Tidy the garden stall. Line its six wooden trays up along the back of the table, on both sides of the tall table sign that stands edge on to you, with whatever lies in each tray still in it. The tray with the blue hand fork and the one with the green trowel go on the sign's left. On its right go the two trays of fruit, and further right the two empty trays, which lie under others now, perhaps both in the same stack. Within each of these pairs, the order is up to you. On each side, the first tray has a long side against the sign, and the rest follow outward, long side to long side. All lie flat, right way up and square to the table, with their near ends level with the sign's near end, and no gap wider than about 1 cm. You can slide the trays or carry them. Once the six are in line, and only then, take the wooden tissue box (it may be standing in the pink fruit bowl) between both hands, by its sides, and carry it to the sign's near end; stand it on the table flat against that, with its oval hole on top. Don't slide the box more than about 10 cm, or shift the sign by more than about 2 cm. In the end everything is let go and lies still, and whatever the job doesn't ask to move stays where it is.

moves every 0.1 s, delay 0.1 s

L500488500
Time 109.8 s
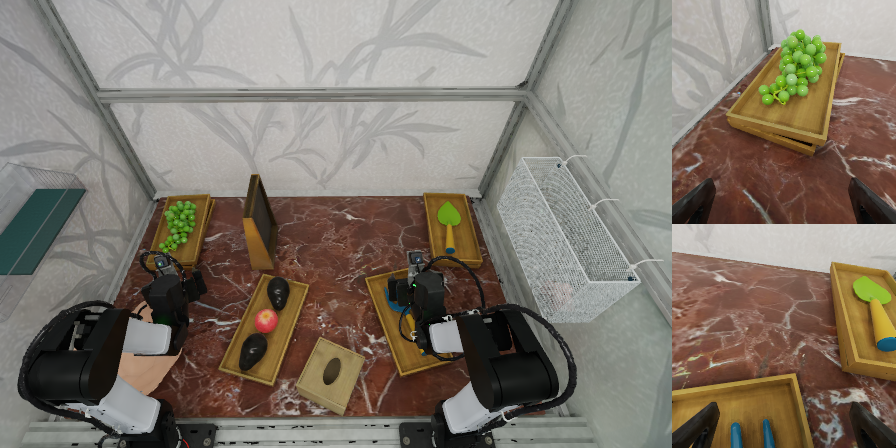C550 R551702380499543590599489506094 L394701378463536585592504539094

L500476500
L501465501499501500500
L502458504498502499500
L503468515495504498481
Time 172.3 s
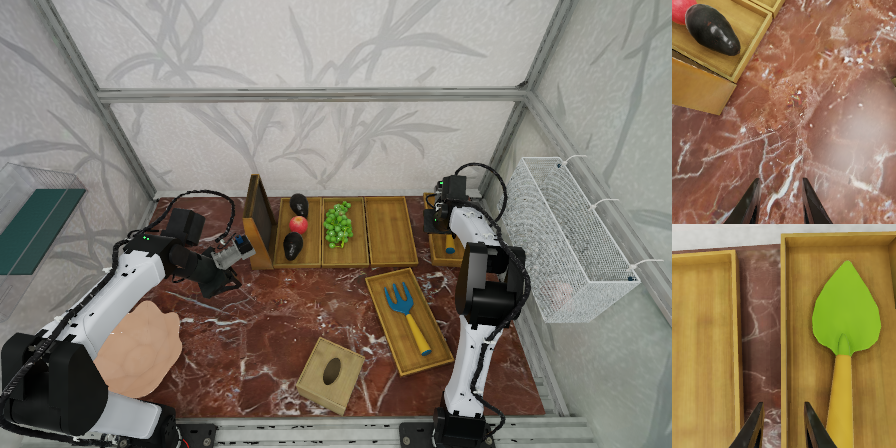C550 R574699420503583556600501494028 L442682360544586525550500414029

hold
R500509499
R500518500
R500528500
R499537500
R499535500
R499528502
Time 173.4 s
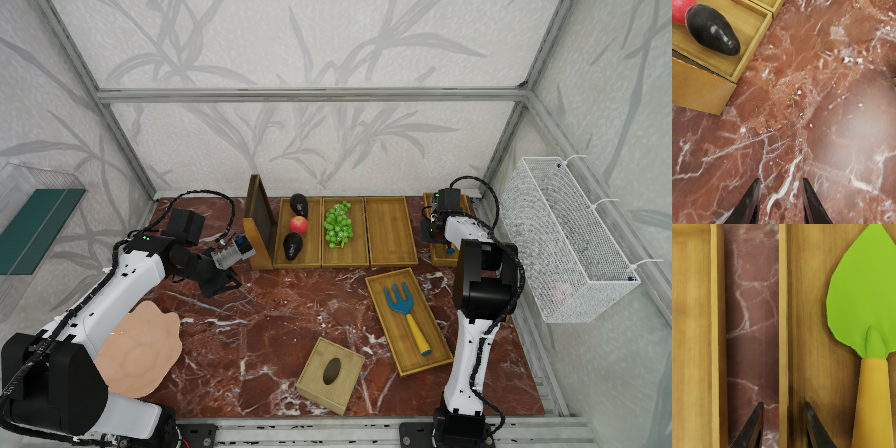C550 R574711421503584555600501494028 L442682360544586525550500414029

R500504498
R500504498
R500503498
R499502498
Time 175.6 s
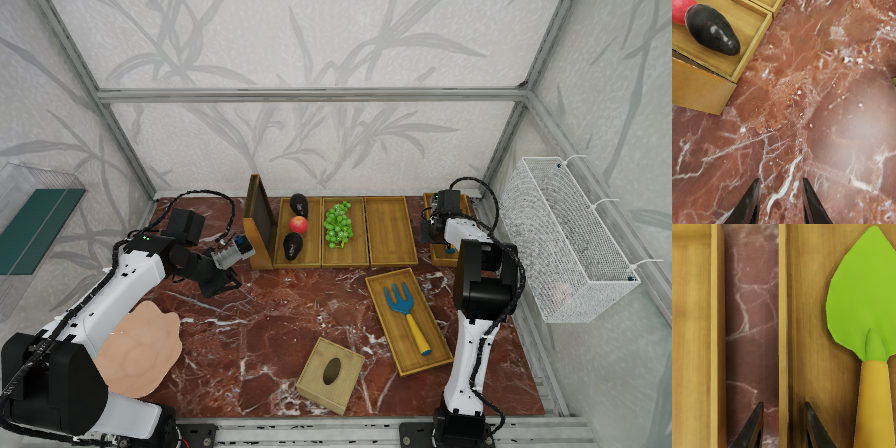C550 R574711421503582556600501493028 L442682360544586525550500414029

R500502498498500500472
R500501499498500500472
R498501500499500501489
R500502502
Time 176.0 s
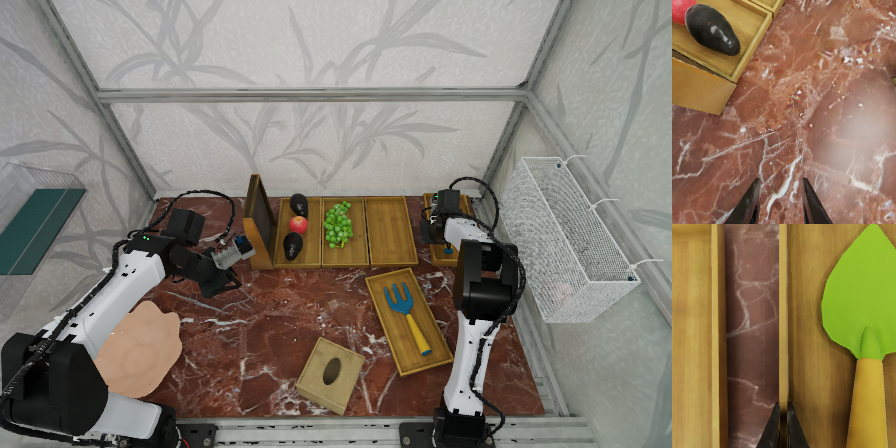C550 R574711420503583556600501493005 L442682360544586525550500414029

R501501502
R501501502
R501480504501500499496
R501460506502499499496
R496448501503495499496
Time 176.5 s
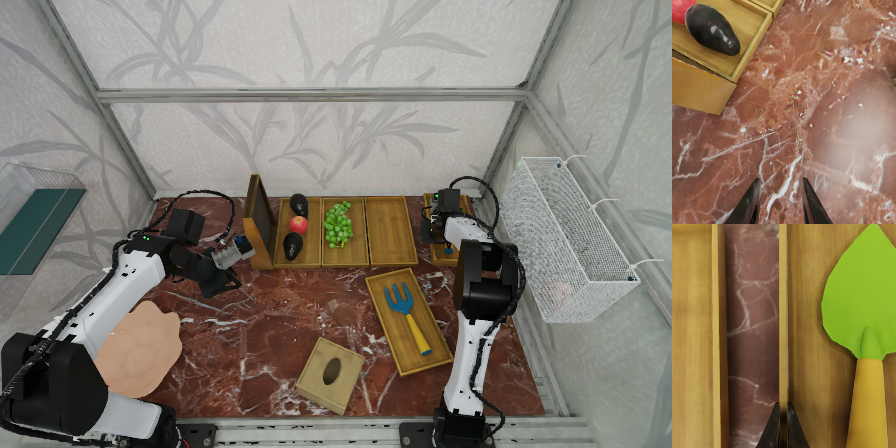C550 R574710420503584554600501493005 L442682360544586525550500414029

R491439499506490498496
R480433488509480498496
R469426479512471499496
R461425474515465500496
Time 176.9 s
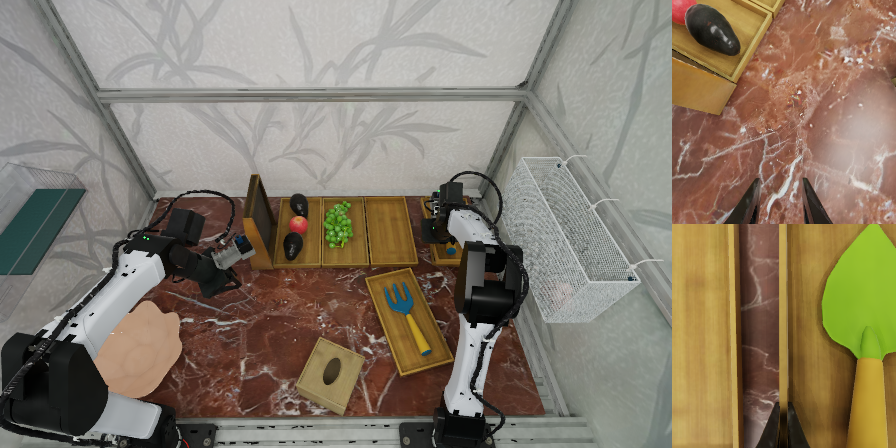C550 R571705413498589545600502501005 L442682360544586525550500414029

R456427473517462500496
R454433475518460500496
R454441474518460501496
R454448474518460502496
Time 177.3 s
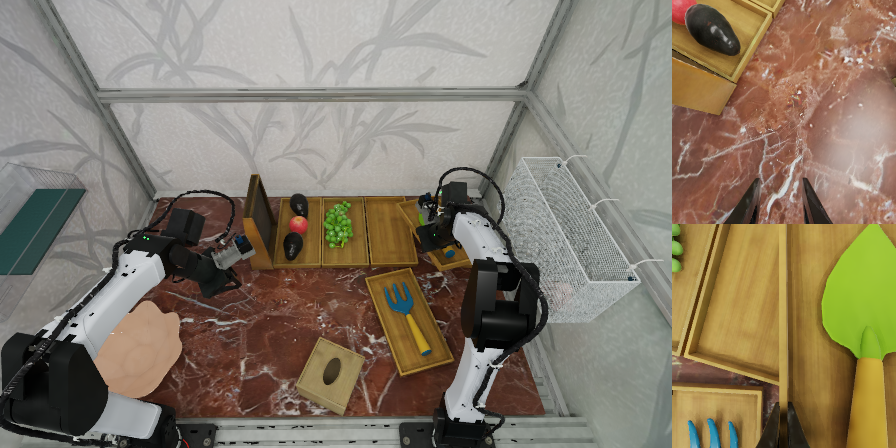C550 R559693398481589541595505532005 L442682360544586525550500414029

R454451473517460502496
R454454474518461503496
R453456475518461504496
R453461474518462505496
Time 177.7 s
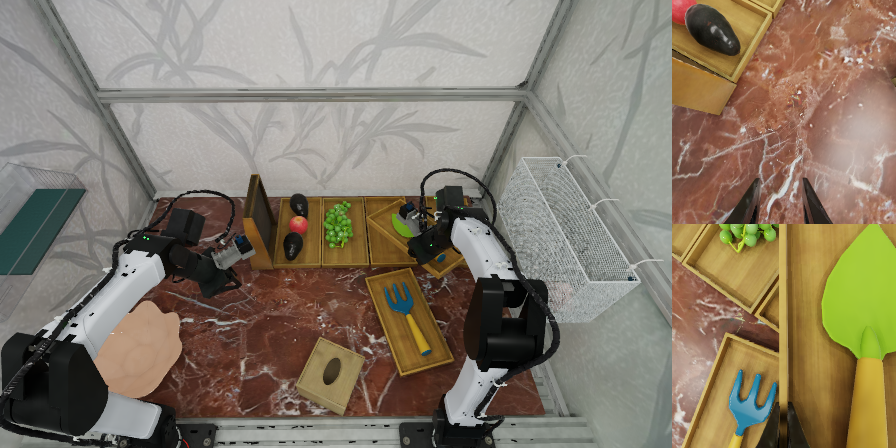C550 R547687384466589531578508562005 L442682360544586525550500414029

R452465475517462505496
R452470476517463506496
R451473477516464506496
R451477477516464507496
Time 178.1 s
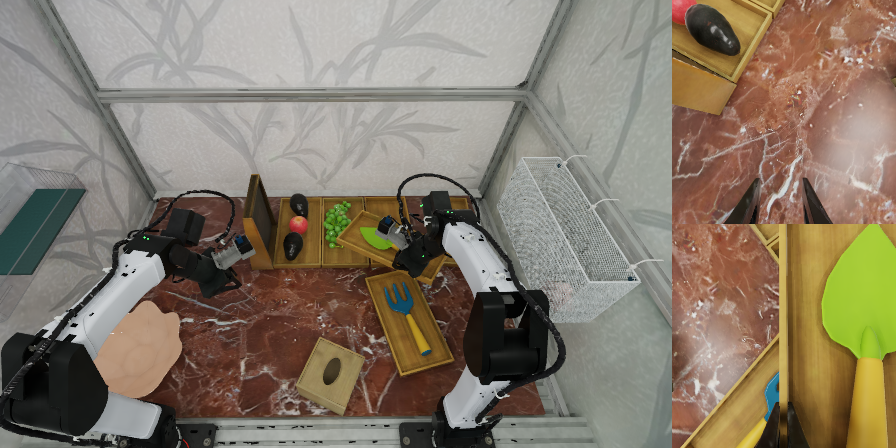C550 R534685371456588518553509584005 L442682360544586525550500414029

R451480478516465508496
R450484479515465509496
R450487480515465510496
R448491481514465511496
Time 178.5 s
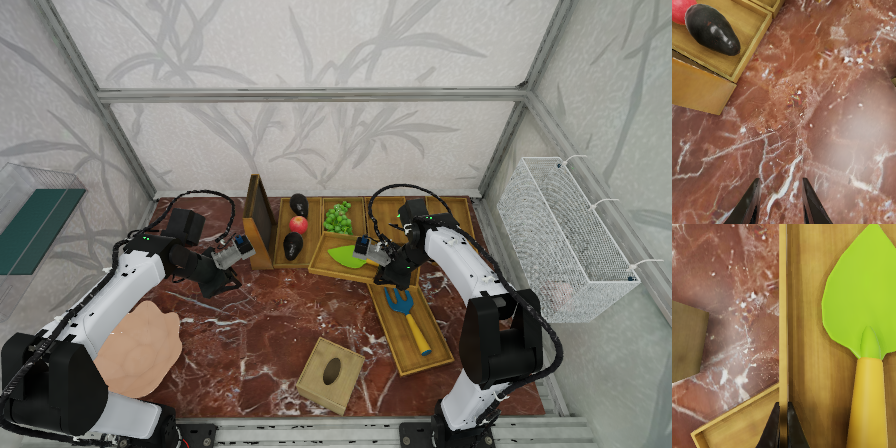C550 R522686360452587503524510597005 L442682360544586525550500414029

R447496481513466512496
R445503482511466512496
R444510483509466512496
R443518484508467512496
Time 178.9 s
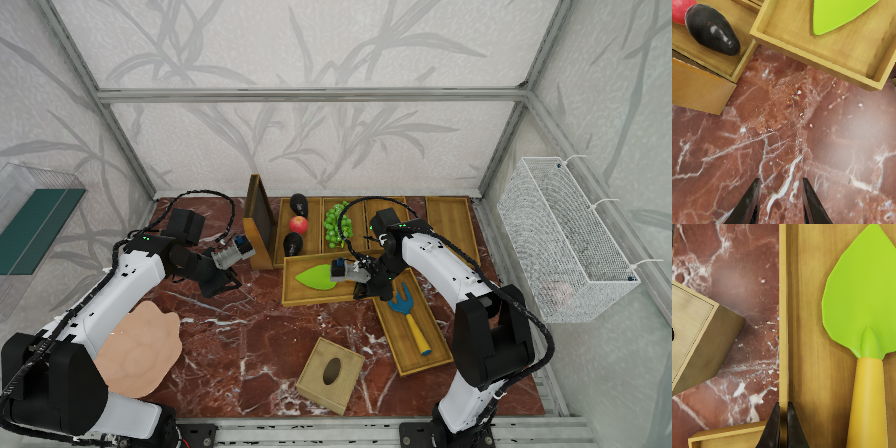C550 R509689350451586489491508599005 L442682360544586525550500414029

R443522485508468513496
R448526490508473513496
R454530494508477513496
R465529500507484513496
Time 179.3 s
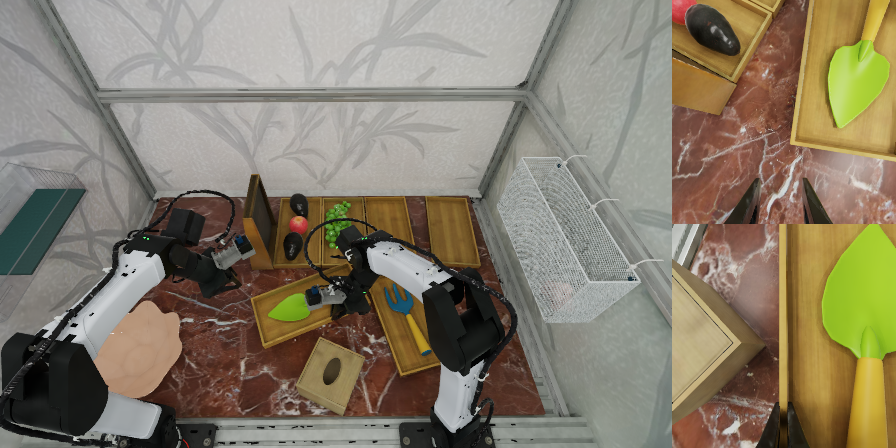C550 R496700342457586473462510592005 L442682360544586525550500414029

R472527504507489513496
R478522508507493513496
R480519510507496512496
R483513509506497511496
